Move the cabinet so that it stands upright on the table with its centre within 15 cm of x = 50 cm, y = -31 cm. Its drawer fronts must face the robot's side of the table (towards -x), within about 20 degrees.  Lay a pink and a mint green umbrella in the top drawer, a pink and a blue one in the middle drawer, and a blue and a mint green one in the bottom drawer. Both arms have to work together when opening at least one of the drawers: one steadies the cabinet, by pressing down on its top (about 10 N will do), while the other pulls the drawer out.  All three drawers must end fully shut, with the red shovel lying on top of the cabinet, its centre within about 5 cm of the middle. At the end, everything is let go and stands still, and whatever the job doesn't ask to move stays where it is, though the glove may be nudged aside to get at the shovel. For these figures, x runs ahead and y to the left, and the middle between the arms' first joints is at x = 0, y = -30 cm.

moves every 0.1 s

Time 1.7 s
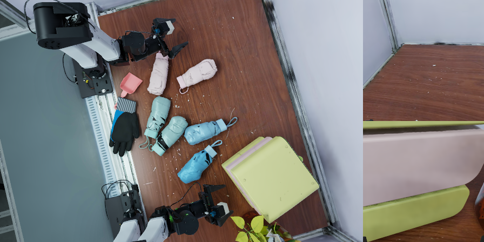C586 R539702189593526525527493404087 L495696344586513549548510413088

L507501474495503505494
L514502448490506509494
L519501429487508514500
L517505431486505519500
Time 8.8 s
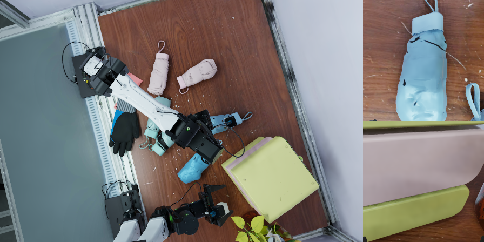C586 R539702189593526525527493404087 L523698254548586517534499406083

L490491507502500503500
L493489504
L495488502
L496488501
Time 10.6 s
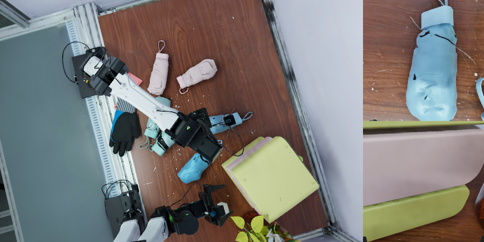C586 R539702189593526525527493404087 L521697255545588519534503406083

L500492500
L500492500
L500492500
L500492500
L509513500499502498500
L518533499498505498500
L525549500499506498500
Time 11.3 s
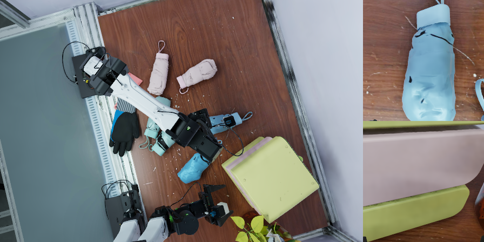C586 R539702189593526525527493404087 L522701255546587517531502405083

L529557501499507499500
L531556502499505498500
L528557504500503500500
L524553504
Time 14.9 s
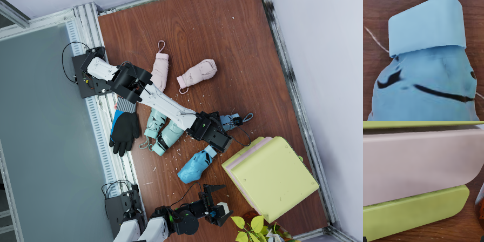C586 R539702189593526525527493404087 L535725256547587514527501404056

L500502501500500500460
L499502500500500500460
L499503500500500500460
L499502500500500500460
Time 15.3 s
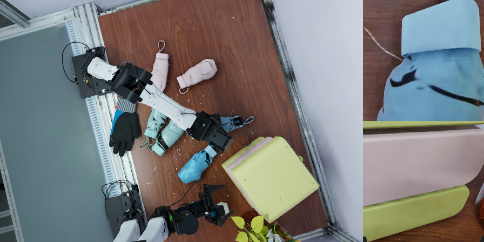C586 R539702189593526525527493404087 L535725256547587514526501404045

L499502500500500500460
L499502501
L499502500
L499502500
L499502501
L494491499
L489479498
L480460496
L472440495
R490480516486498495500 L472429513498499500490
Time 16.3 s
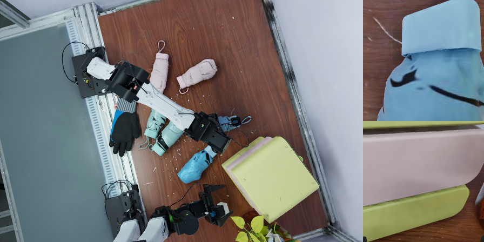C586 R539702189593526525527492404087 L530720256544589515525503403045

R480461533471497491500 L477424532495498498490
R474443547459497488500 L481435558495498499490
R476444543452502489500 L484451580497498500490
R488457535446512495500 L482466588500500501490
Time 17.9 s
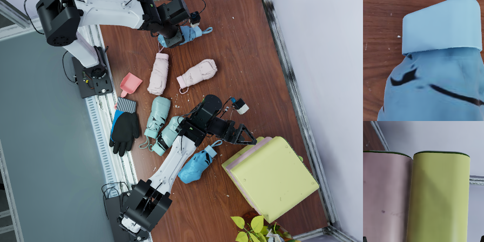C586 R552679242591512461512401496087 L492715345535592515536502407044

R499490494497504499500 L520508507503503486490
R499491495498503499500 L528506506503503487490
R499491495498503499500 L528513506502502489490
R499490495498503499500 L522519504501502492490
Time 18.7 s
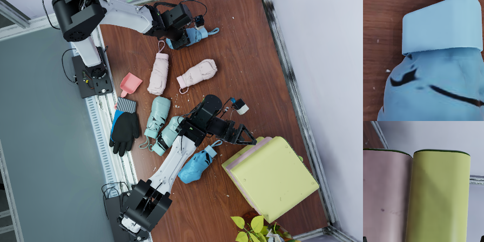C586 R551680242591512460512401497087 L500725348544588517534501406044

R499490495498503499500 L504499497
R499490496498503499500 L503498497
R500491495498503499500 L503498497
R500490496499503499500 L503498497
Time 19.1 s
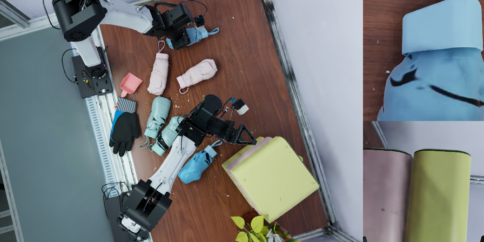C586 R551680242591512460512401497087 L500725348544588517534501406044

R500490496499503499500 L503498497
R500490496499503499500 L503498497
R500490496499503498500 L503498497
R500491496500503498500 L503498497
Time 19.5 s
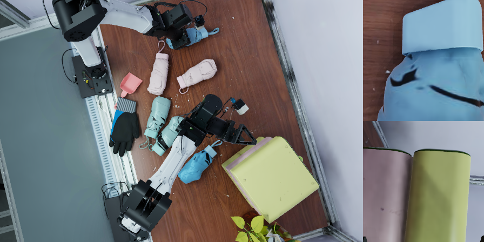C586 R551679242591512460513401498087 L500725348544588517534501406044

R500491496500503498500 L503498497
R500491496500503498500 L502498497
R499491496500503498500 L502498498
R500491496500503498500 L502498498
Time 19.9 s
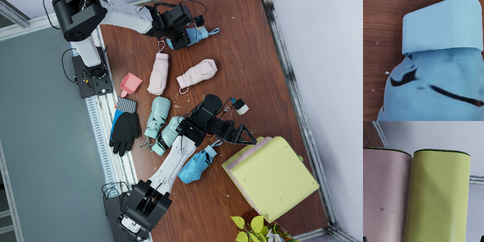C586 R551679242591512460513401498087 L500725348545588517534501406044

R500491496500503498500 L502498498
R500491496500503498500 L501498498
R500491496500503498500 L501498498
R500491496500503498500 L501498498
R500491496500503498500 L501498498
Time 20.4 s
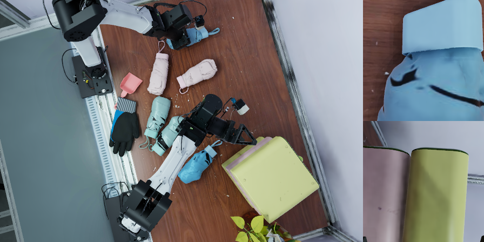C586 R551678242590512459512401498087 L500725348545587517534501406044

R500493497 L501498499
R500496497 L501498498
R500498498 L501498499
R500498498 L501498499
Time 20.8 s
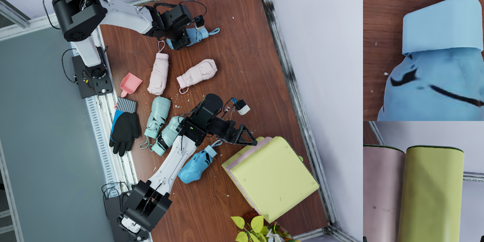C586 R551678242590511458511401498087 L501725348546587517534501406044

R500498498 L501498499
R504498490500503500495 L500498499499500499539
R509498482500506500495 L500498499500500500539
R512497477500508500500 L497491498500500500532
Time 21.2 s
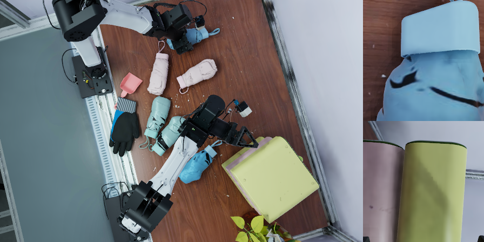C586 R553677239589511455511401497083 L501725348547587516534500406081

R513497475500509500500 L492485498
R510500482500506500500 L486470496
R508503488499503501500 L479458494
R507506493 L474453492
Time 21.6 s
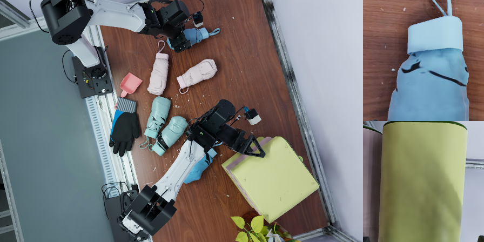C586 R557675233585511449509401495083 L499715347549585517533499406082

R508506495 L472453491499499504500
R509507495 L478470493499499505500
R510508495 L484485496499499505500
R511509494 L488499497498499506500
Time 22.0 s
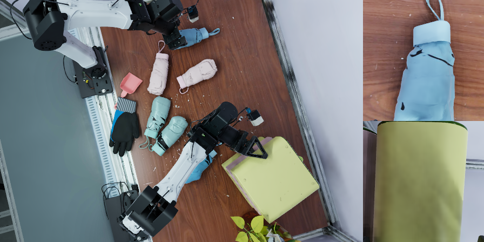C586 R559675232586510449510401496083 L495705345550585517533499406082

R512508492 L491501498499499505500
R510508492 L494499499499499504500
R508507493 L496498500
R505507493 L496498501
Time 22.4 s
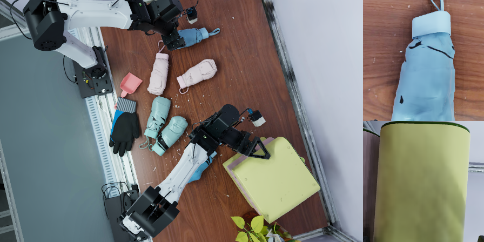C586 R561676232586511451510401495083 L493706345548586516533499406082

R504507494 L497497501
R504507494 L498497501
R504507494 L498497501
R504507493 L498497501
R504507493 L498497502
R504507494 L498497502
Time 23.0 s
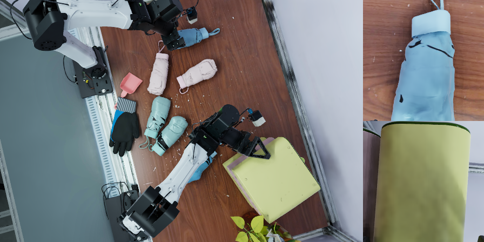C586 R561676232586511451511401496083 L493706344547587516533499406082

R504507493 L498497502
R504506493 L498498501
R504506493 L498498501
R504507494 L498498502
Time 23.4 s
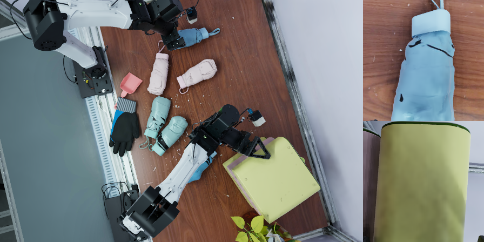C586 R561676232586511451511401496083 L493706344547587516533499406082

R504507494 L499498502
R504507493 L499498502
R504506493 L499498502
R504507494 L499498502
R504507493 L499498502
R504506494 L499498501
R504507494 L498500501
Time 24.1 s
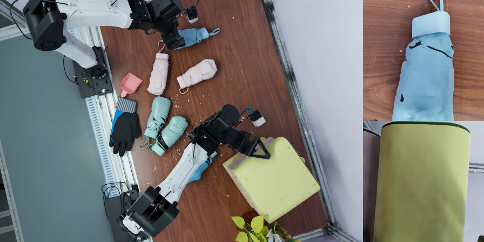C586 R561676232586511451511401496083 L493705344547587516533499406082

R504507493 L498501501
R504507493 L498501501
R504506494
R504507493
R504507493
R497505499499503500500
R491504504499504500500
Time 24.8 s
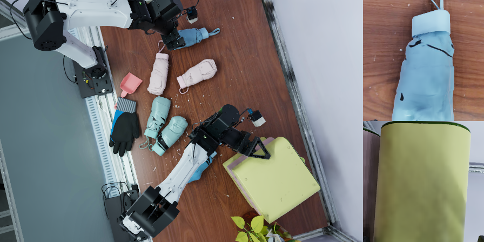C586 R561676232586511450511401495083 L493705344547587515533499406082

R491503505499504500500
R491503504498504500500
R495504501498503500500
R500505498498502500500
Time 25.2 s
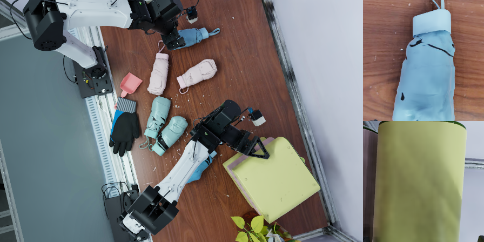C586 R560675232585512448511401494083 L493705345546587516533499406082

R504506496498502500500
R506507495
R508507495
R510507493
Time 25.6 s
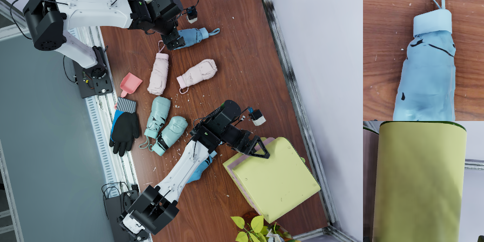C586 R560675232585512449511401495083 L493705345546587516534499406082

R512507491
R513507490
R511508490
R508508491498502501500
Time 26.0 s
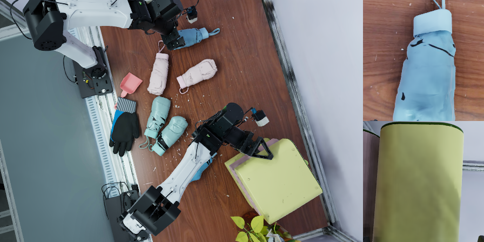C586 R563674232585512449510401494083 L493705345546587516534499406082

R505509492498502502500
R504509493497502502500
R503509493497502502500
R503508492497503501500
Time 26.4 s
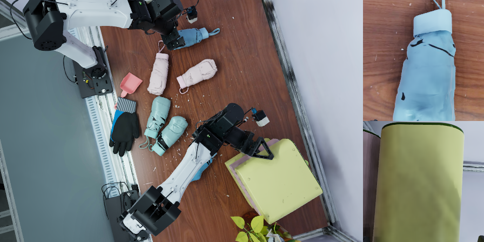C586 R563675232586512450510401494083 L493705345546587516534499406082

R503508492497503501500
R503509492497503501500
R503508492497503501500
R503509492497503501500
R503509492497503501500
R503509492497503501500
R503508492497503501500
R503509492497503501500
R503508492497503501500
R503506492498503501500
R503506492498503501500
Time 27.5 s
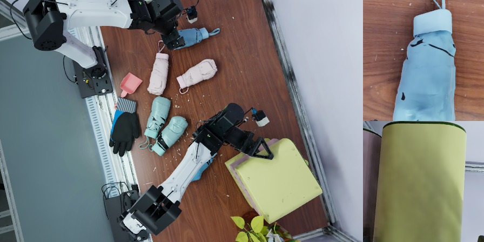C586 R563675232585512449511401494083 L493705345546587516534499406082

R503506492498503501500
R503505493498502501500
R502505493498502501500
R502504494
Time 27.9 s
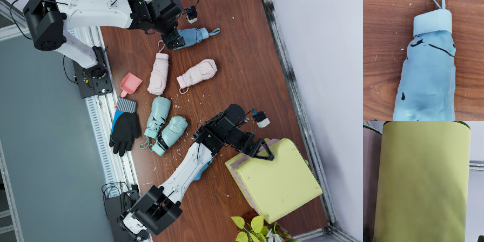C586 R563676231585512449511401494083 L493705345546587516534499406082

R501504496
R501504496
R501504496
R501504496
R501505496498502500460
R500506497498501500460
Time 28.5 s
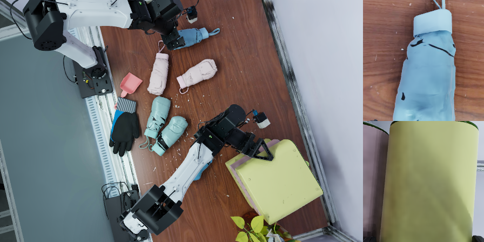C586 R564677230585512448511401495073 L493705345546587516534499406082

R499503498499501500460
R499503498499501500460
R499503498499501500460
R499503498
R499503498
R499503498
R499503498
R499503498
R499503498
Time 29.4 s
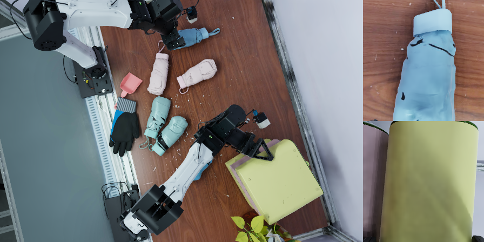C586 R564677230585512448511401495073 L493706345546587516534499406082

R499503498
R499503498
R498487496499503497490
R496471493500506494490
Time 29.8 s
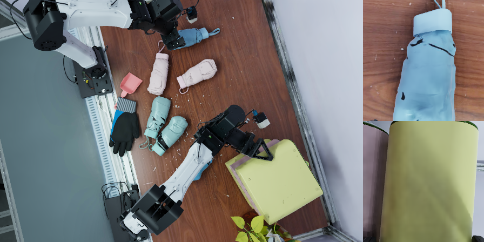C586 R564677230585512448511401496073 L493706345546587516534499406082

R494458491501508491490
R492446488502510489490
R492440489503509487490
R490434493504508486490
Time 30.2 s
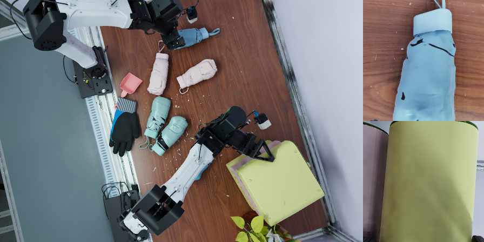C586 R565676229584511448511401497073 L493706345546587516534499406082

R489434506506502486490
R489434518508496486490
R487434528510489485490
R484434539511481486490
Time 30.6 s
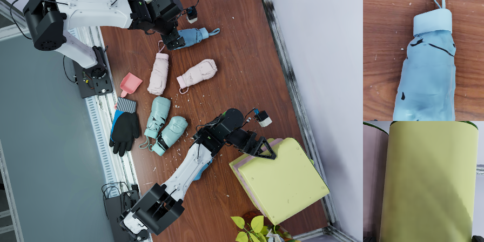C586 R565674232587507451508400498073 L493706345546587516534499406082

R481432545512475485490
R480425546514471484490
R478414541516469481490
R477406537517468480490
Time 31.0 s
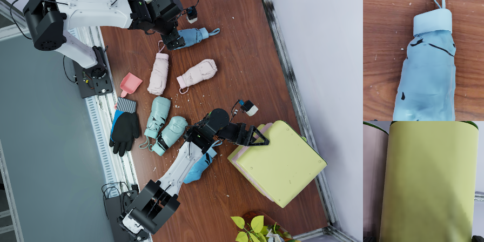C586 R561677243596508472509400501073 L493706345546587516534499406082

R476401533519467478490
R475395530520467476490
R474388526521466473490
R473382523522466471490
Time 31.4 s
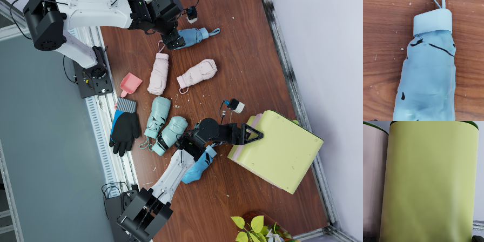C586 R556677248599510498510401503073 L493706345546587516534499406082

R474376519523467469490
R474370516525468467490
R476367511525471466490
R477362506526474464490
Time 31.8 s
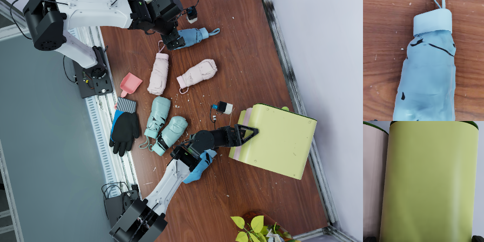C586 R553677250597511522511401505073 L493706345546587516534499406082

R478361504527477464490
R477359504528480463490
R476361506528483463490
R476363507529485463490
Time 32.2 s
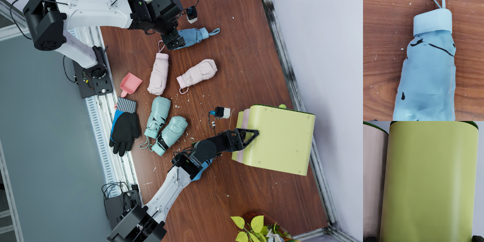C586 R553677249594512531510401506073 L493706345546587516534499406082

R478375509527487467490
R480387511525489470490
R484411513520489477490
R487436517515490484490
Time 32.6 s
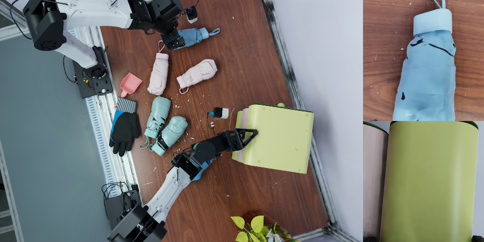C586 R552677250594511533509401506073 L493706345546587516534499406082

R487468518507489493490
R487500520500489503490
R488500519500489503490
R488498519500489502490
R488498518500490502490
R488498519500490502490
R488498518500490502490
R489498517500490502490
R489498517500490502490
R489498517500490502490
R488498518500490502490
R488498518500490502490
R489498517500490502490
R489498517500490502490
R489498517500490502490
R489499517500490502490
R489498517500490502490
R489498516500490502490
R489498517500490502490
R489498516500490502490
R489498517500490502490
R489498517500490502490
R489499516500490502490
R489498517500490502490
R489498517500490502490
R489498516500490502490
R489498516500490502490
R491498514500494502514
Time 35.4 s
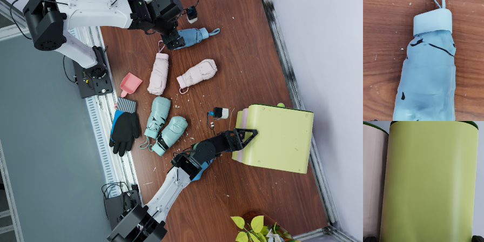C586 R552677250594511534509401506073 L493706345546587516534499406082

R492498511500498502505
R493498508500502502500
R497497503501507502500
R500494500502512500500
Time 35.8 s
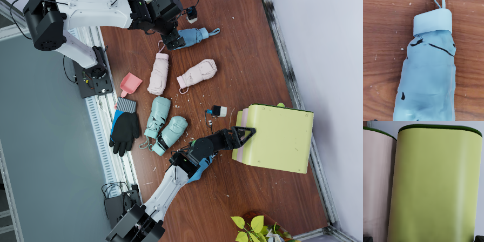C586 R551678251594513532512401507078 L493706345546587516534499406082

R501493499502516500500
R502493500502519499500
R502494502502520499500
R501496501502520498500
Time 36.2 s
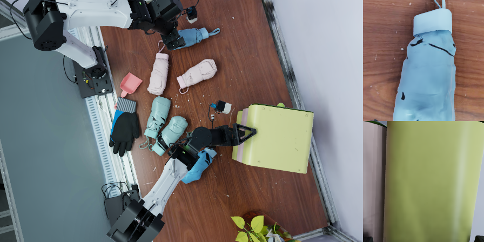C586 R551677250598514513513401505078 L493706345546587516534499406082

R501497500502521498500
R500496500502521498500
R500496500502521499500
R502496500502515499500
